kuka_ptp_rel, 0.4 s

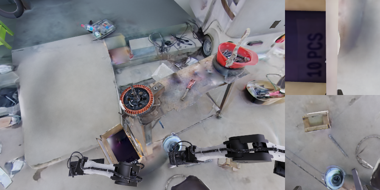R joints -103 114 101 -62 0 20, -102 -742 692, -6 -25 -97, -84 54 -9, 65. L joints -104 158 36 43 -17 -41, -8 77 313, 23 -24 -94, -87 -49 -9, 6. Camera -96 -50 1529, 52 -3 -86, -9 -100 -2

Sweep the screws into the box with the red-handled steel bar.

R: GRIP(66.2)
L: PTP_REL {A1 2.06, A2 8.14, A3 4.29, A4 5.98, A5 2.83, A6 1.65}
L: GRIP(0.0)
